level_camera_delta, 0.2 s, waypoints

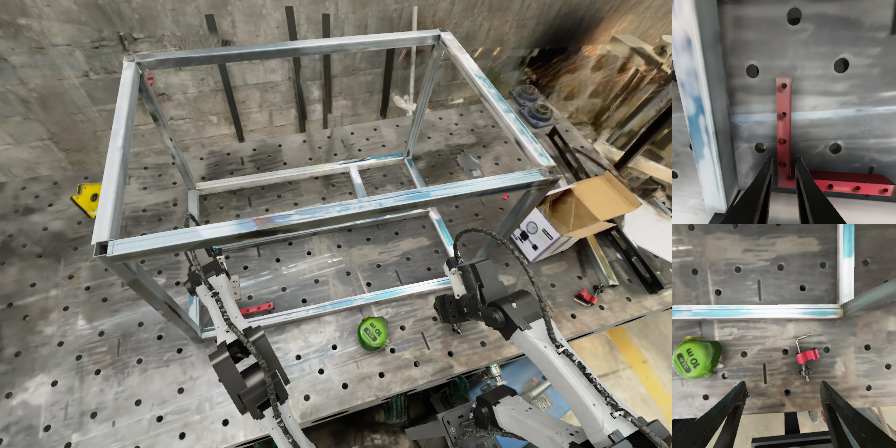R 315 808 306, -9 91 40, 98 0 22, 73. L -280 910 360, -13 97 22, 97 8 23, 24. Camera 954, 3 83 55, 100 -3 0

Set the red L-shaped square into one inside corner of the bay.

R499500500500500501501 L514495486464492550490
